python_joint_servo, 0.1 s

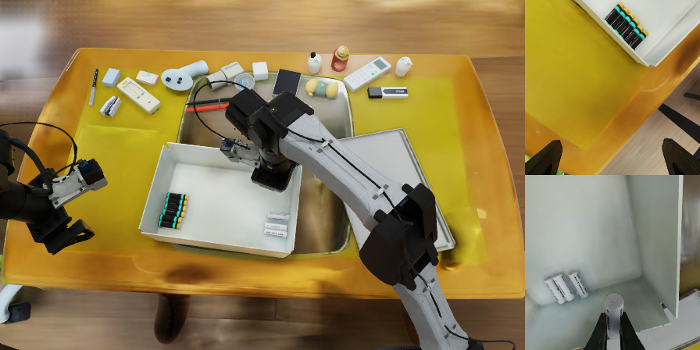R joints 39 137 133 -85 6 -25, 375 -30 104, 8 -6 -99, 90 -43 10, 13. L joints 16 89 79 -75 16 73, 291 348 165, 16 -24 -96, -84 -54 0, 91. Camera 36 21 818, 44 -3 -90, -6 -100 0
right.servo_j([0.674, 2.385, 2.320, -1.477, 0.100, -0.445])
right.gripper.move(0.013)
left.servo_j([0.287, 1.561, 1.387, -1.310, 0.283, 1.280])
left.gripper.move(0.091)

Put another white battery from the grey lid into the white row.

right.servo_j([0.699, 2.384, 2.187, -1.367, 0.088, -0.597])
right.gripper.move(0.000)
left.gripper.move(0.092)
